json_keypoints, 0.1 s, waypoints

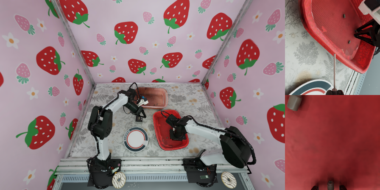R 157 -171 29, -1 0 -100, -6 -100 0, 22. L 284 47 134, -29 -71 -64, -51 -45 73, 4. Camera -124 63 878, 63 0 -77, -1 -100 0
{"right": {"points": [158.9, -171.7, 149.2, 158.8, -150.5, 29.3, 156.1, -192.0, 29.1]}, "left": {"points": [319.0, 132.0, 210.8, 277.5, 41.6, 142.6, 290.0, 52.6, 124.8]}}

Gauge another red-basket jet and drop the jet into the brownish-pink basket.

{"right": {"points": [159.1, -171.8, 149.7, 158.9, -161.2, 29.7, 157.5, -183.0, 29.8]}, "left": {"points": [318.4, 132.1, 211.3, 278.5, 42.6, 141.3, 288.7, 51.7, 126.7]}}
